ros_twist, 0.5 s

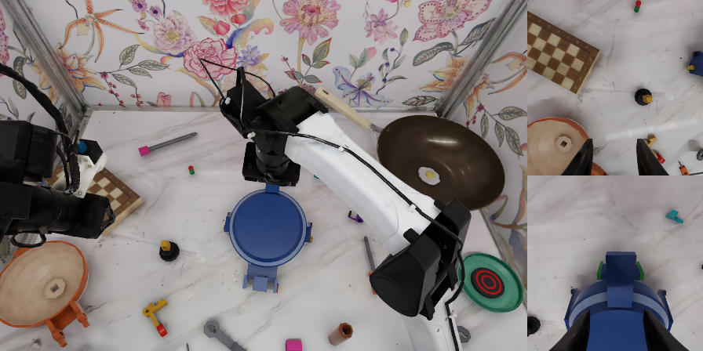R 380 -17 173, 31 -2 -95, -13 -99 -2, 50. L 269 291 204, 41 -7 -91, -17 -99 0, 41. Camera 8 8 696, 58 -1 -81, 0 -100 1

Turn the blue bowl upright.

right_twist: {linear: {x: 0.004, y: 0.000, z: -0.004}, angular: {x: 0.01, y: -0.01, z: 0.00}}
right_gripper: {position: 0.051}
left_twist: {linear: {x: 0.000, y: 0.000, z: 0.000}, angular: {x: 0.00, y: 0.00, z: 0.00}}
left_gripper: {position: 0.040}
